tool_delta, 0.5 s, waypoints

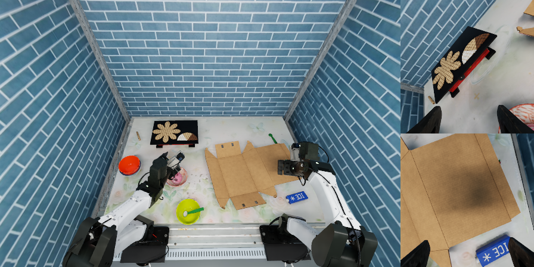R 441 737 397, 13 87 47, 99 -7 -15, 93. L -139 737 452, 16 39 91, 69 61 -39, 68. Camera 889, 1 77 64, 100 -1 0

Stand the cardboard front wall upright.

R461515473506464508500 L531548497475506548490
